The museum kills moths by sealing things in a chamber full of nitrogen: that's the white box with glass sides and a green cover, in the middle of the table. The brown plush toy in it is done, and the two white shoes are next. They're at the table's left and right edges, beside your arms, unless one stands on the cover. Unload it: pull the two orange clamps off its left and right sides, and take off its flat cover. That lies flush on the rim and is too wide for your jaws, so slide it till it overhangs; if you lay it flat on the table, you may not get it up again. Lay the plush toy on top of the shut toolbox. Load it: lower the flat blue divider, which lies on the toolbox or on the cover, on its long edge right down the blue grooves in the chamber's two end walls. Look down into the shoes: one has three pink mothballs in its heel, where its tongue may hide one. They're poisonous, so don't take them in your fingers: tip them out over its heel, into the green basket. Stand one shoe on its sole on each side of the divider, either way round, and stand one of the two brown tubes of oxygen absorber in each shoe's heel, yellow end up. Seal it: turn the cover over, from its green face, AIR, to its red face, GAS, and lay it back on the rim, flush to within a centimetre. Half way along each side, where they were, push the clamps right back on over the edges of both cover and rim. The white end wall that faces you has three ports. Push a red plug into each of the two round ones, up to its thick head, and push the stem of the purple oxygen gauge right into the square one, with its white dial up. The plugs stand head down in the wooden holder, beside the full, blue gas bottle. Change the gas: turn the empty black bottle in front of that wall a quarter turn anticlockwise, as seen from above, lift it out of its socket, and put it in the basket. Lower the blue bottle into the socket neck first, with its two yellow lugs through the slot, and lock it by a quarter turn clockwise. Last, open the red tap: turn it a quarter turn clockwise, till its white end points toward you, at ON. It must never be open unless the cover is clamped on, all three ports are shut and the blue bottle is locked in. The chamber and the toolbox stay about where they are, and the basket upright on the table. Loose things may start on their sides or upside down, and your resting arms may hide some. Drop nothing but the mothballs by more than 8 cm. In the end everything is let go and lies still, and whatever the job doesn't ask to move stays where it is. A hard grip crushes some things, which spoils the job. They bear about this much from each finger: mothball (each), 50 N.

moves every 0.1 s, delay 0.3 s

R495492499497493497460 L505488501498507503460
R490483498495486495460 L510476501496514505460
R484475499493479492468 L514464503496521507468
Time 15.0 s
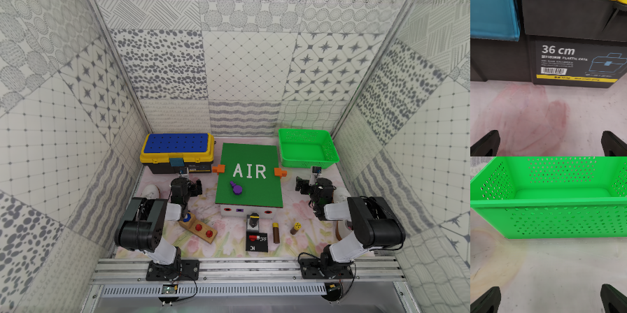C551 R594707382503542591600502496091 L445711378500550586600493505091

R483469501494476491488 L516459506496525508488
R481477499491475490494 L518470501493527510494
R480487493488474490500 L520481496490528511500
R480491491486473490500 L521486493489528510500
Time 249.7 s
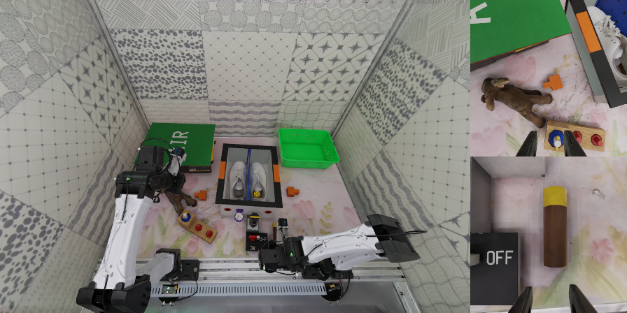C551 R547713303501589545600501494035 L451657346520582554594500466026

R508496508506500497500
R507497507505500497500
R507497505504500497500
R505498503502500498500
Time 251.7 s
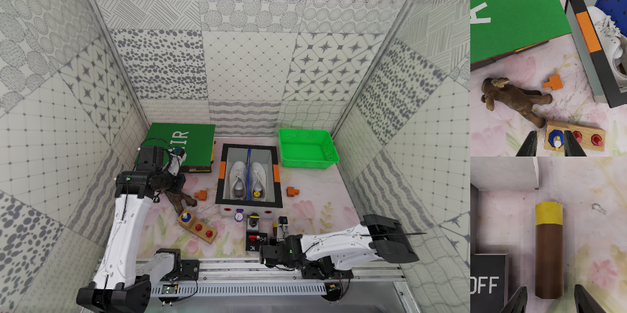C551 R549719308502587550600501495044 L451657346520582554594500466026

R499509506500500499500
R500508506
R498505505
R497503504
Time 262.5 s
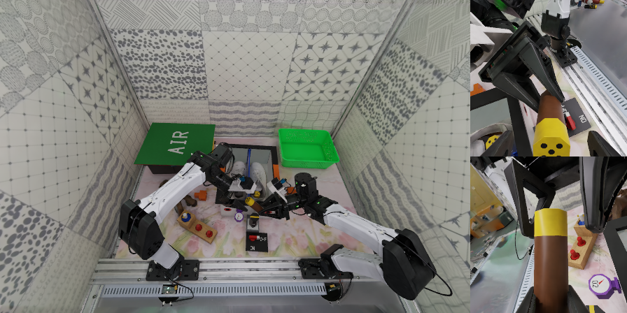C551 R524671322403516479489547588026 L516663327578554467458506410067

L500491498503499497500
L500489499504499497500
L499489499504499497500
L499489499504500497500
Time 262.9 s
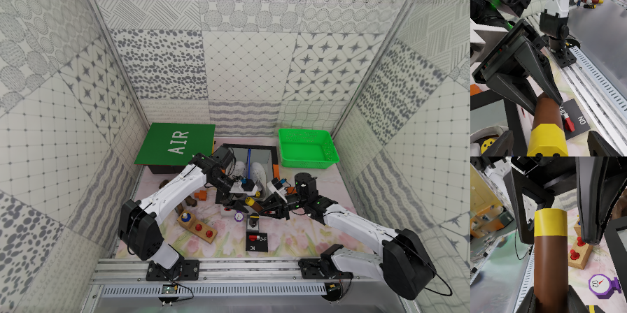C551 R524671322403516479489547588026 L517664326577554466457505410067

L499490499503500498500
L499492500503500498500
L499494500
L500495501
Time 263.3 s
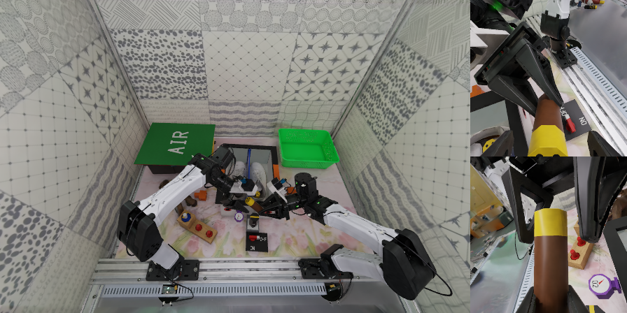C551 R524671322403516479489547588026 L517663326578553467458507410067

L500497501
L501498502
L501498502
L501498501
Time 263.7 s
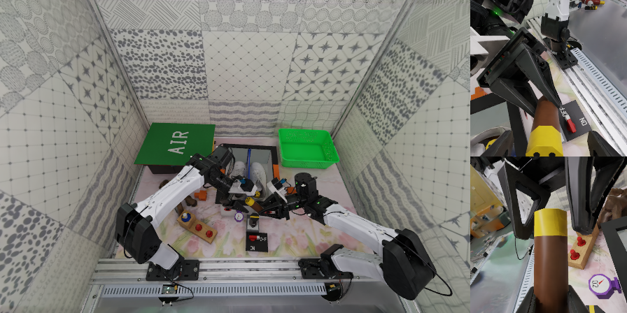C551 R524671322403516479489547588026 L516662325578553468458508410067

L500498501
L500499501
hold
L500500501500500500460
L500501501500500500460
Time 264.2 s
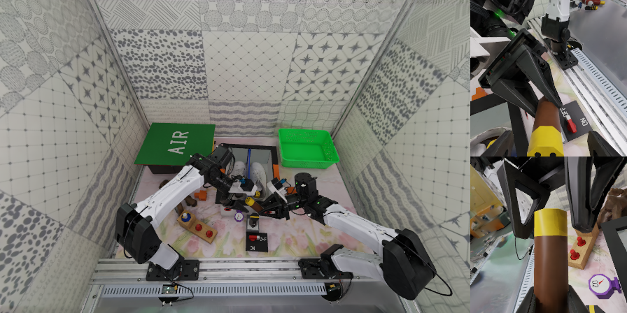C551 R524671322403516479489547588026 L516661325579553468458509410067

L500501500500500500460
L500501499499500500472
L499502499499500501475
L499501499499500501475
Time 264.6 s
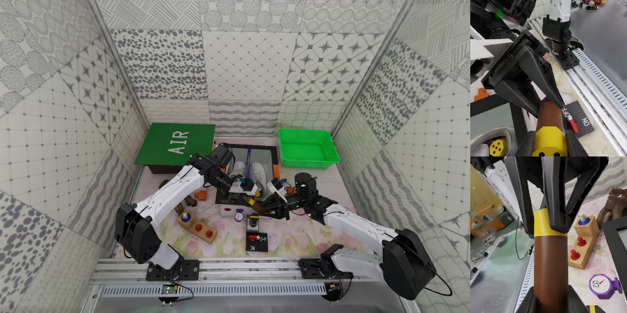C551 R524671321404516479488547588026 L517661326579553469458510410027

L499501499499500501475
L499501499
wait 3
R500500500500500500520
R500500500500500500520
R500500500500500500518
L502499501
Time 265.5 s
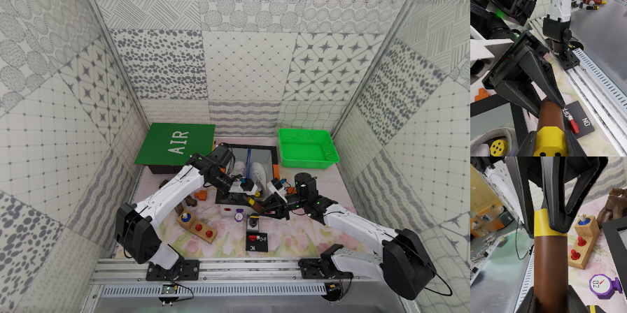C551 R524671321404516479488547588027 L517661326579553469458510410026

L502499502
L502499502
L502499502
L502499502
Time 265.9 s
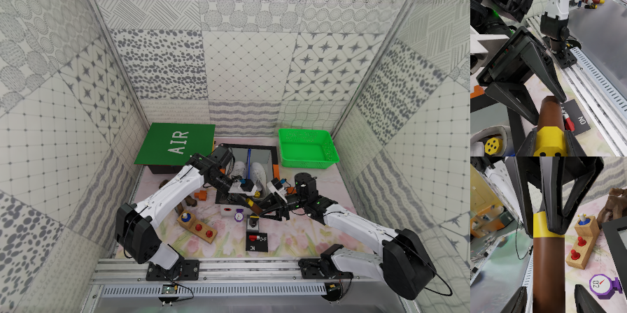C551 R524671321404516479488547588045 L516661325578554468458507410026

L502499501
R515498503
R529496506
R540491509500504496500 L498499509501498507490
R542484505501505494500 L495499519503496515490
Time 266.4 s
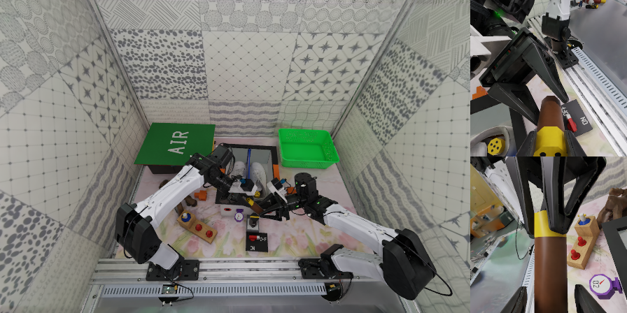C551 R525671322403516479489547587045 L516661326578554469458509410026

R539484501501508490500 L491504526504494522490
R536488496499511487500 L487513526504493527490
R533492495498513484500 L482524524503492531490
R532492499498516482500 L480528524502492532490
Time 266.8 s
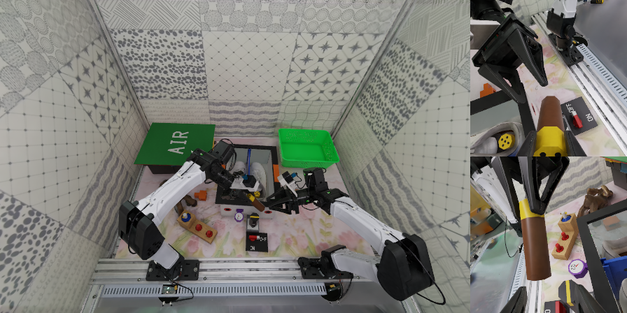C551 R537669330403522491502546589045 L517658332575560474460511409026

R533492504498518481500 L480530524502492532490
R533492506498519480500 L480530524503491532490
R534492507498519480500 L479532524503491533490
R534492508498520480500 L479533525504490533490
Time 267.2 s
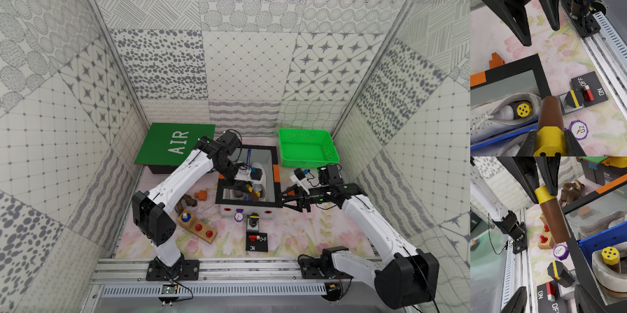C551 R546666331407535505521545587045 L515662340562577482463508407026

R534493508497520481500 L478537525504490532490
R534493507497521481500 L477541525504490532490
R525494504497515486500 L480532517503492525490
R526493505497516486500 L484520509501495517490
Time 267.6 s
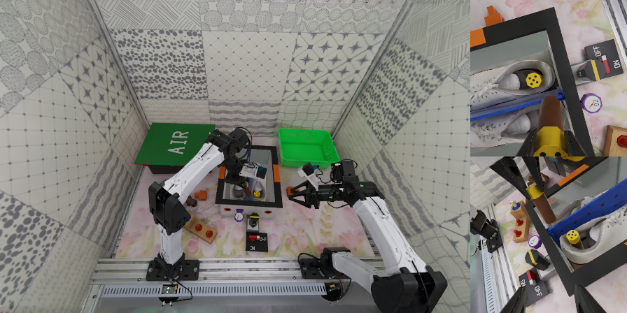C551 R557663336420554525549536579045 L512671350537593491470503405026

R529492506498518485500 L488508502501497510490
R534490509498521483500 L490502499500498507490
R537489510499522482500 L492502498500498505490
R536489510499522482500 L493502497499498505490
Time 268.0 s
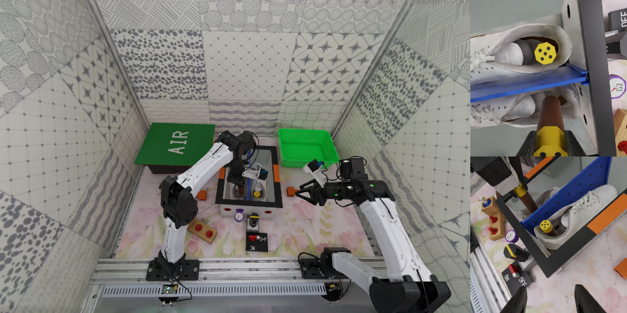C551 R565662339434566536566528570045 L509678355521598495474501404026

R533491509499520484500 L493503497499498505490
R529494507498518486500 L494502496499499504490
R520496504498513490500 L496502497499499503490
R517495503499510492500 L498502498
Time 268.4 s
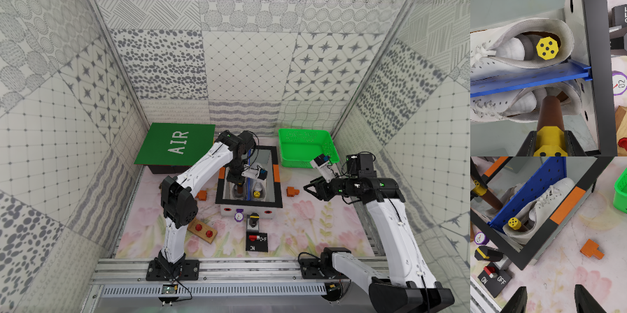C551 R573659343452574547580517557045 L508678356520598496475501403026

R513494502499508493500
R512492502500507494500
R511492502500507494500
R510492502501507494500
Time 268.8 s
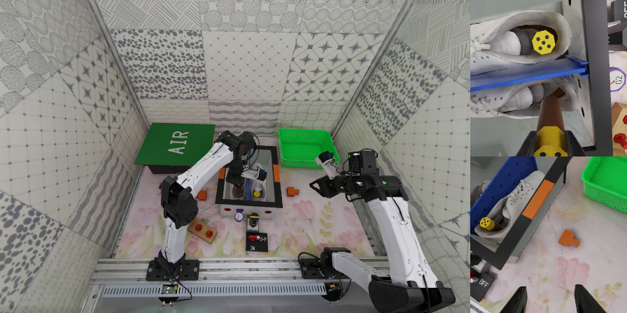C551 R580658345467579551589508544045 L507679355517599496476500403026

R509492502501506494500
R509492502501506495500
R507492501501504496500
R504493500501503498500
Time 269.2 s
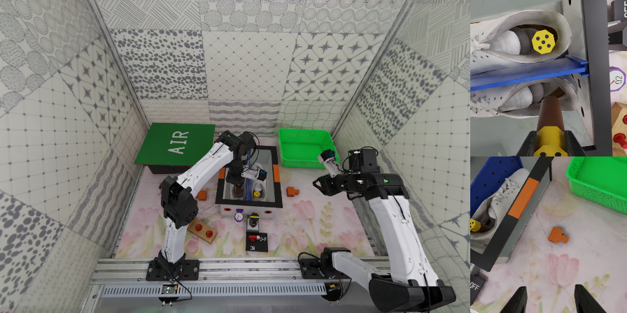C551 R583658346475581553592503539045 L507679355517599496476500403026

R501494499
R500494499
R499494499
R499494499
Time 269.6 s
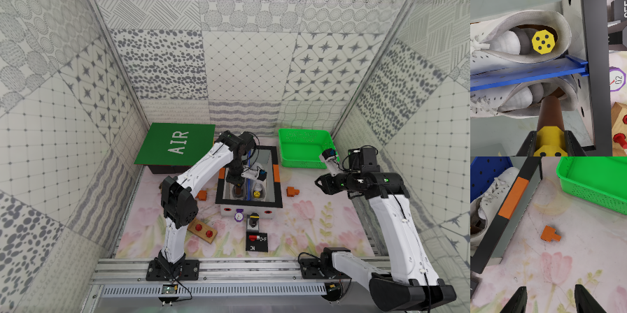C551 R585657347480582554594500535045 L507679355517599496476500403026

R499494499
R500496499
R500498499
hold
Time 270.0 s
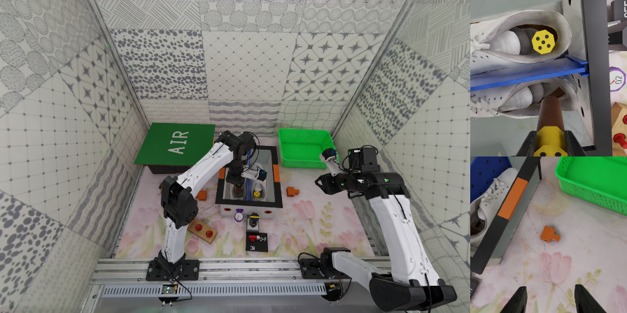C551 R585657347480582554594500535045 L507679355517599496476500403026

hold
hold
hold
L503502500501501498490
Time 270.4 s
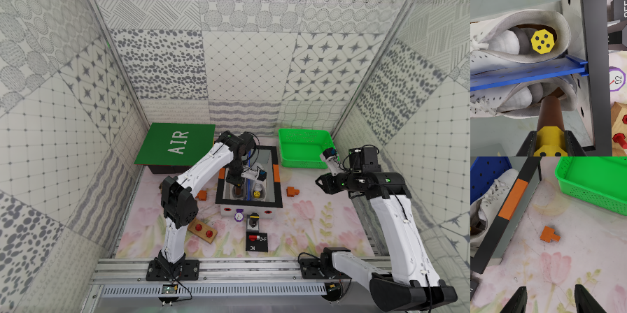C551 R585656347480582554594500535045 L507679355516599495476500403026

L505503500502502496490
L506502499502502496490
L506498500503501495490
L505495500503501495490
L502496500503501495490
L502494499503501496490
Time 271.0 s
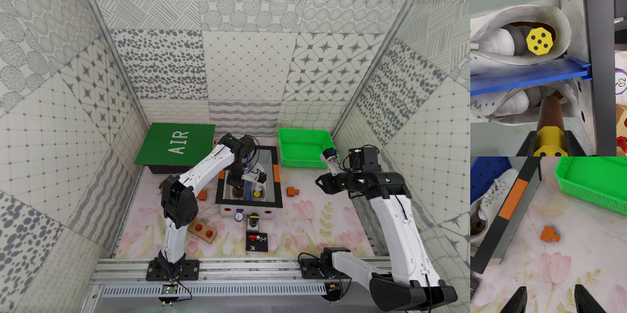C551 R585656347480582554594500535045 L508683354516599494475498403026

L502493500504501495490
L502491500504501495490
L502492500504501495490
L502491500504501495490
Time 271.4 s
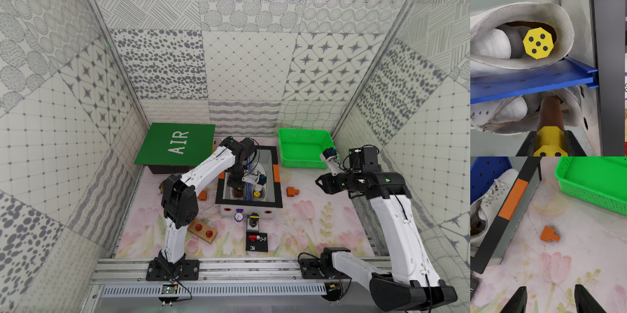C551 R585656347480582554594500535045 L508687354515599493475497403026

L502490500504501495490
L501490500504501495490
L501490500504501495490
L501490500504501495490
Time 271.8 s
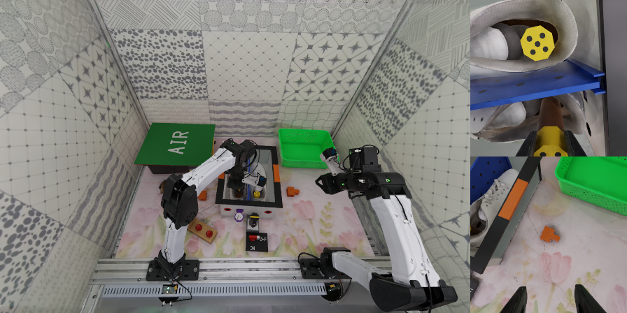C551 R585656347480582554594500535045 L508690354515599493475497403026

L502490500504501495490
L502491501504501495490
L502490501504501495490
L502491501504501495490
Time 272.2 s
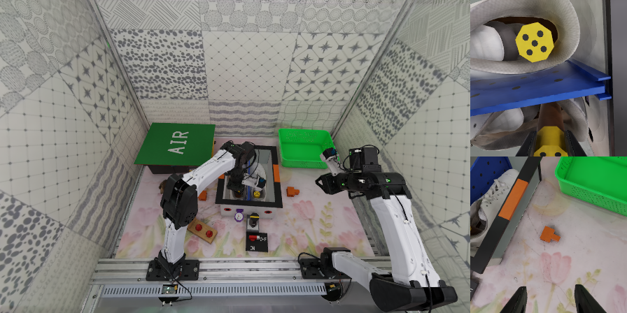C551 R585656347480582554594500535045 L508692354515599493475497403026

L502491501504501495490
L502491501504501495490
L502491501504501495490
L502491501504501495490
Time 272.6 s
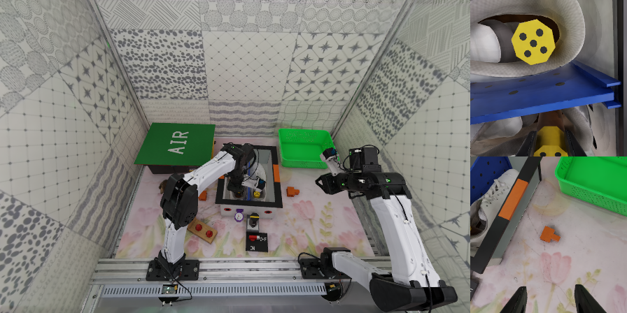C551 R585656347480582554594500535045 L508695354515599493475497403026

L502490501504501495490
L501490501504501495490
L501492501504501495490
L501493501503501495490
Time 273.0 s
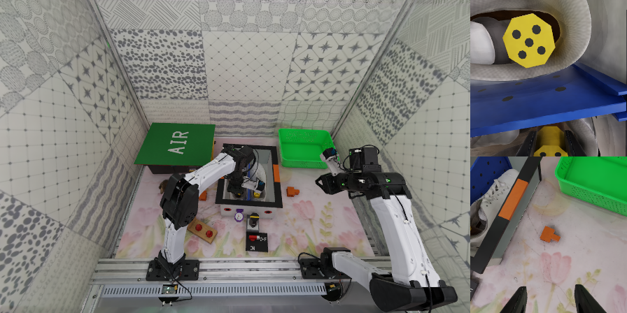C551 R585656347480582554594500535045 L508698354515599493475497403026

L502495501503501496490
L502498501502501497490
L500500500500500500490
hold
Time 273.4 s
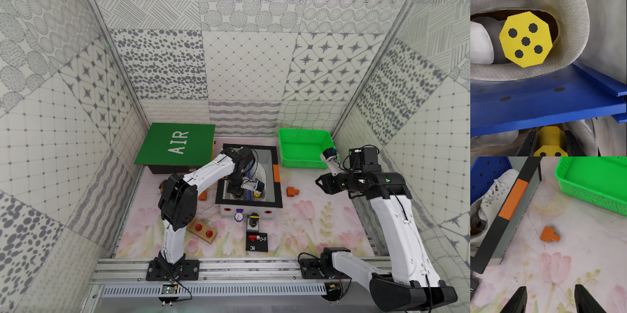C551 R585656347480582554594500535045 L508698354516599494475498403026

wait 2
L501500501500500500514
L501499501501500499510
L501499501501500499508
hold
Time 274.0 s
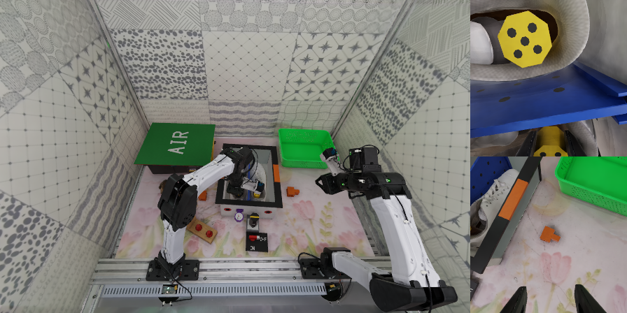C551 R585656347480582554594500535045 L508698353516599495475499403026

hold
hold
hold
hold
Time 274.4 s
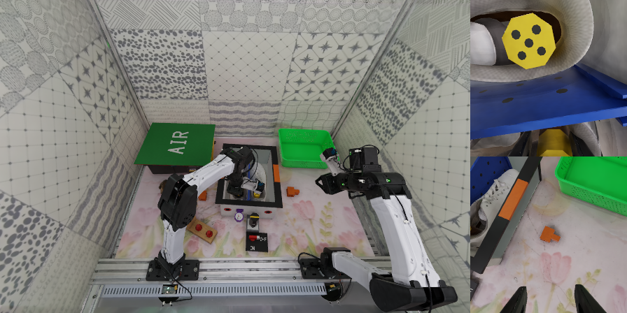C551 R585656347480582554594500535045 L508698354517598495475500403035

hold
R487507495496502500500 L499492500
R474513491492504499500 L498484501
R466519487489507499500 L497477501
R480520490489511498500 L496476501
R484525491487515497500 L493472502501499498500
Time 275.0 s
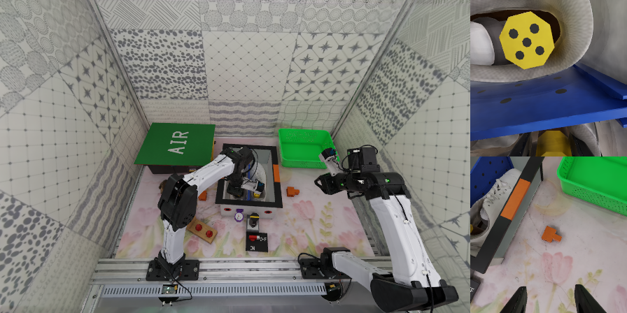C551 R582656346479582553593500537045 L508698354516599495475499403035

R482529490486517496500 L490468501
R474531486485516496500 L489461501502499496500
R483527489487515496500 L490463502503499495500
R486527490487516495500 L483470500504497492500
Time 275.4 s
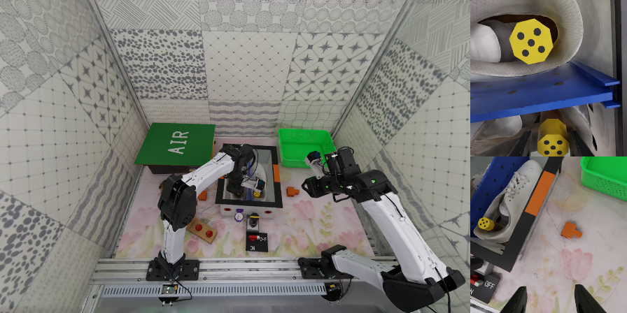C551 R570659342479586547593504535045 L507694354516599495475499403035

R483527489487516494500 L477476501505496489500
R475528486486514494500 L471481502507495486500
R482522489489512495500 L478485504507496487500
R482518491491514495500 L483486507509497486500
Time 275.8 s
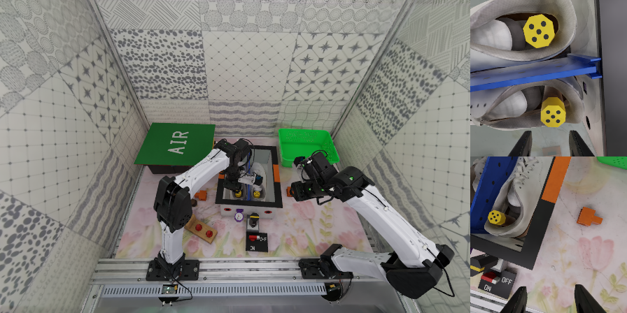C551 R560665338483591538596506527045 L504687354520598497478501402035

R480517490491514495500 L486487509511498485500
R472521487489513494500 L482488509511498484500
R481520490490511494500 L485486510511498486500
R482520489490512494500 L487485512513498486500
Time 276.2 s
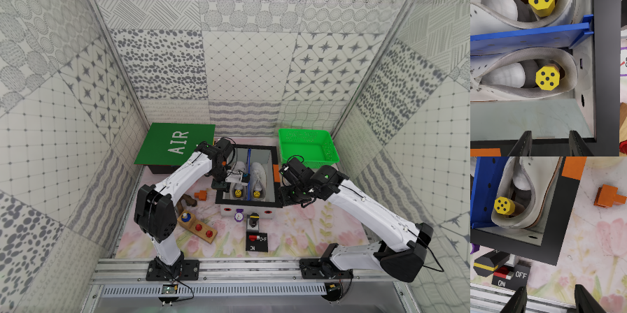C551 R548672334488596527598507519045 L494685353531595503486507401035

R479519488489512495500 L487486511513498486500
R471522484487511495500 L483487509514498485500
R478521486489509495500 L486486510513498487500
R479521485488510495500 L487485511514499488500
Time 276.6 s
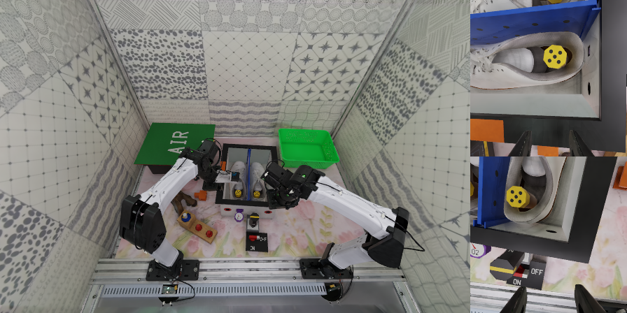C551 R539677331493598519599506510045 L487684354541591512492516402035

R477520485488510495500 L487485512515500488500
R470522484487510495500 L482487511516499487500
R479521485488509494500 L485486511515499489500
R493516488491507494500 L481484512519499488500
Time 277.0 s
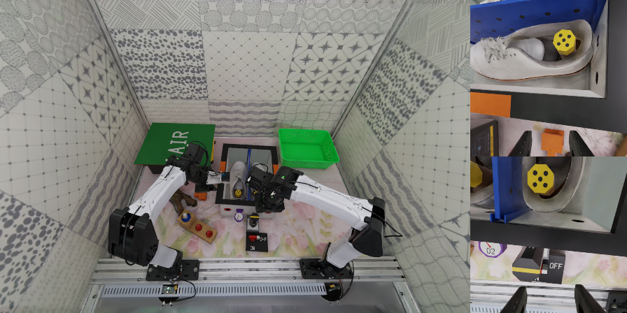C551 R528682328494599510600506502045 L480684356549584522499525403035

R504508492495505494500 L476483514523499486500
R508504495497503494500 L468484515527498486500
R509505495497502494500 L465481517530498487500
R509506496497501494500 L468479519533500489500
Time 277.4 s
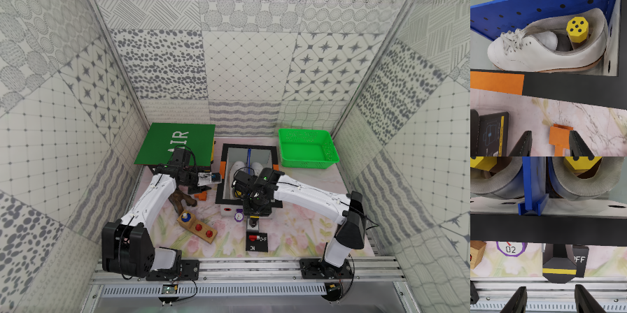C551 R521686325495600502600505496045 L472684357556576534507536407035

R509507495497501494500 L468478519535501491500
R508506496498501494500 L467478519536502494500
R506505498498501495500 L467477518537502496500
R504504499499500497500 L466475519538503500500
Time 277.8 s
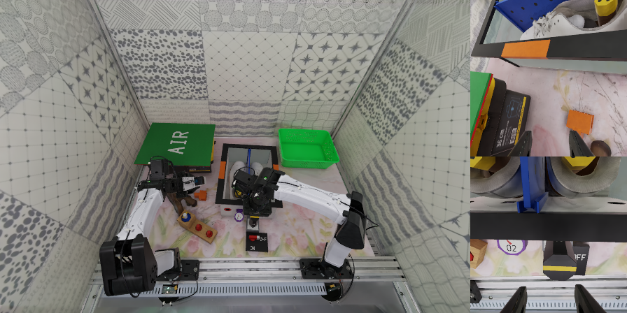C551 R521686324496600501600504495045 L458684360559559554520554419035

R502501500 L466476518538503502500
L464477519538503505500
L463481518536502507500
L463481518536501510500
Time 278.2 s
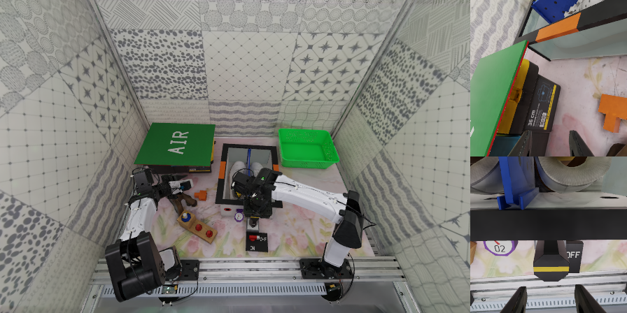C551 R523688323500600499600500494045 L446682365559539571525574438035

L462480518536501513500
L464480517534501515500
L468480515530501515500
L474480512526500514500
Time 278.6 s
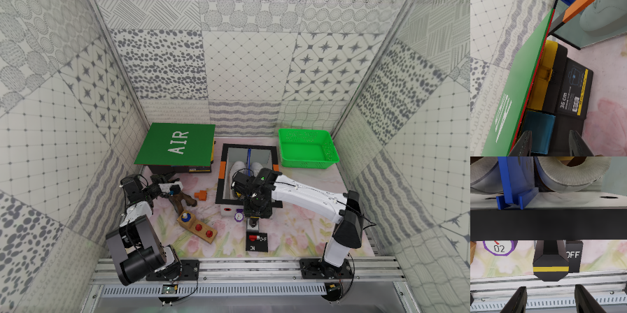C551 R523688323500600499600500494045 L434683369556520581523589462035

L484481507519501511500
L486483506516500510500
L486486506513500509500
L484490507511499508500
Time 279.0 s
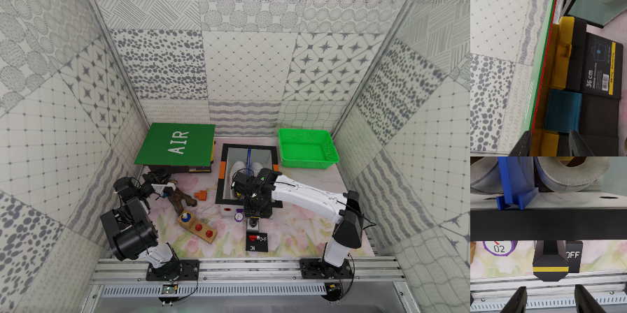C551 R523688324500600499600500494045 L425681374554508584513598482035

L483491508510498507500
L484489508510498507500
L485489508510498507500
L485489507509498506500
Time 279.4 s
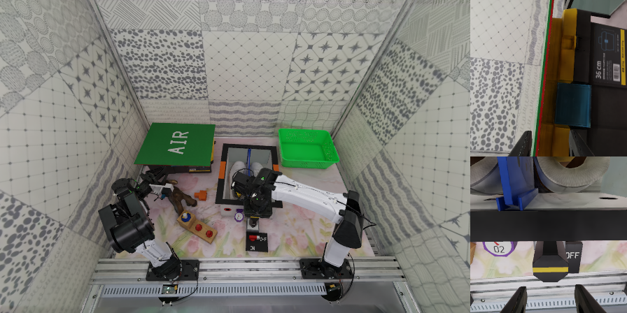C551 R523688324500600499600500494045 L423681374554504584507599490035

L485489507508498506500
L487490506506498505500
L490491505505498503500
L492493504504498503500
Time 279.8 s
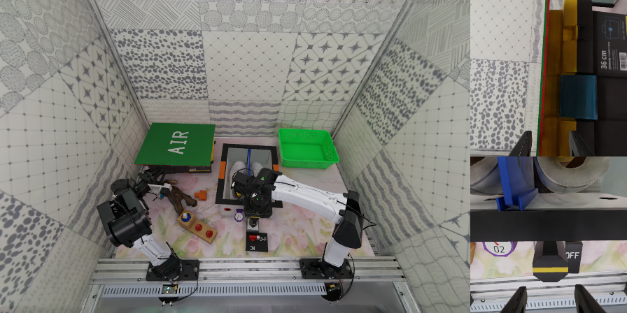C551 R523688324500600499600500494045 L420680376553501585503600497035

L492494503503499502500
L492494503502499501500
L492494503502498501500
L493495503
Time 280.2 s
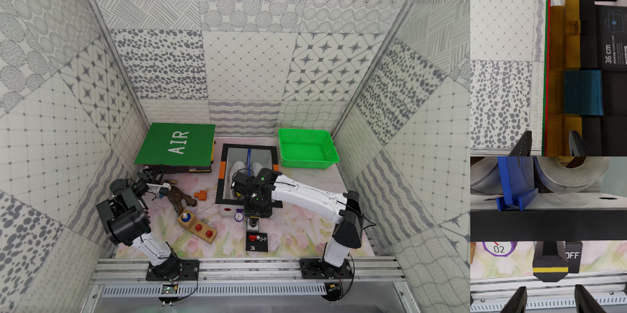C551 R523688324500600499600500494045 L420679376553500585501600499035

L496497502
L497499502
L498500501
hold
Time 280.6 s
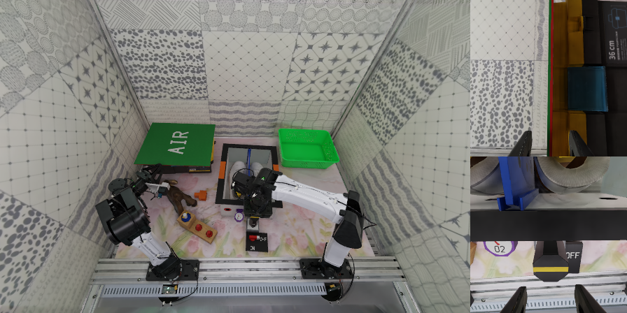C551 R523687324500600500600500494045 L418678377553499585500600501035

hold
R499504502
R498508505501499501500
R498512506
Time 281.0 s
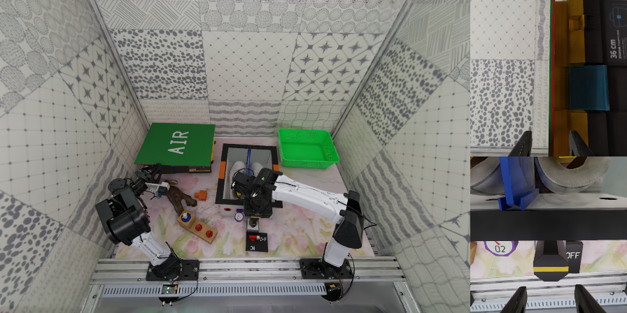C551 R523687324500600500600500494045 L418678377553499585500600501035

R499516506
R499517505
R499517505
R499516504
R501514503
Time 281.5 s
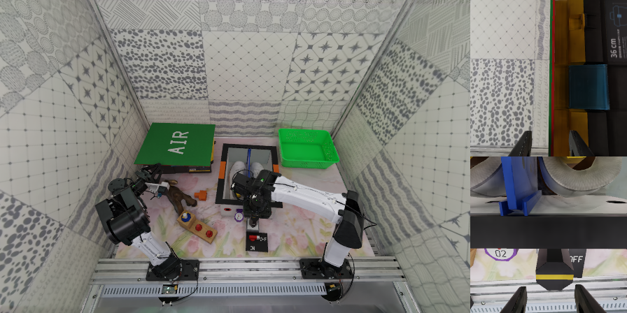C551 R522691324499600500600501495045 L418678377552499585500600501035

R502514503
R503515502499500498500
R503517502
R502518502499500497500
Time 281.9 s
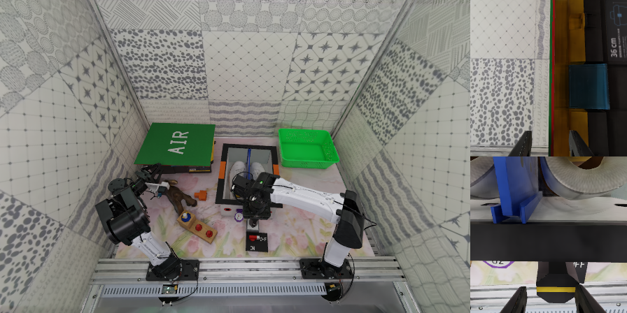C551 R522693324498600501600502496045 L418678377552499585500600501035

R502518502499500497500
R502518502498500497500
R502518502498500497500
R502518502498500497500
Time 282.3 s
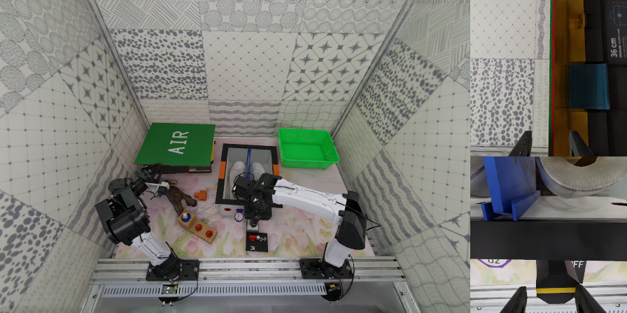C551 R523693324498600501600502496045 L418678377552499585500600501035

R502518502498500496500
R502518502498500496500
R502518502498500496500
R502518502498500496500
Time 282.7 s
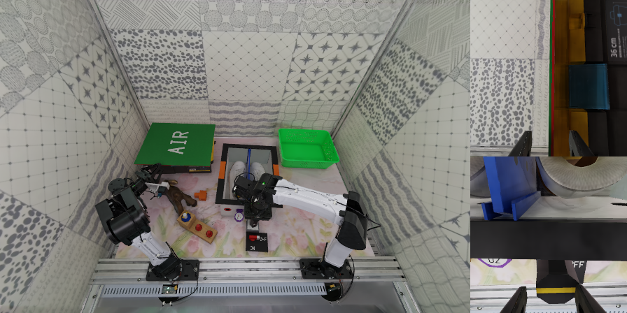C551 R523693324497600502600503496045 L418678377552499585500600501035

R502518502498500496460
R502518502498500496460
R499519502498500497476
R496519503497500498500
R496519503497500498500
R496519503497500498500
